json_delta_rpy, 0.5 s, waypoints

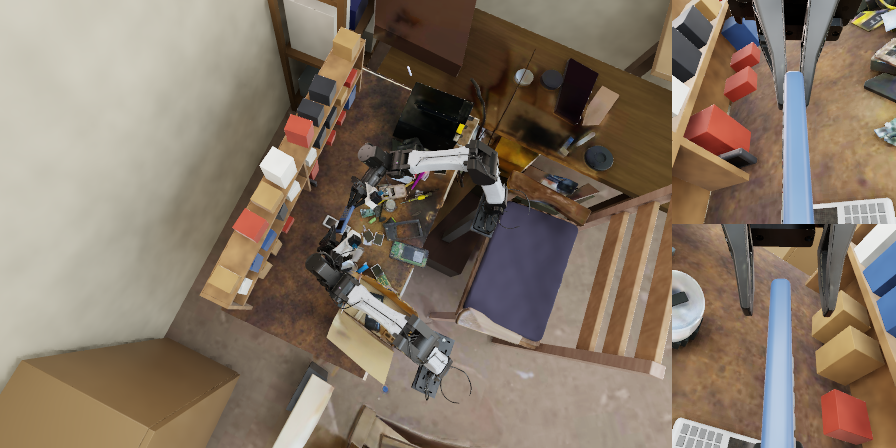R 483 -51 174, 24 91 -35, 83 -1 55, 12. L 484 49 184, 24 -91 -35, -84 -1 -54, 49. Camera 386 287 1325, 10 -22 -97, -91 -41 0

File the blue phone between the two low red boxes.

{"right": {"position": {"x": 1.2, "y": -0.2, "z": 5.4}, "rotation": {"roll": 0.2, "pitch": -0.9, "yaw": 0.2}, "grip": 0.00}, "left": {"position": {"x": -0.4, "y": 0.2, "z": 0.0}, "rotation": {"roll": 0.4, "pitch": -0.9, "yaw": -0.7}, "grip": 0.78}}
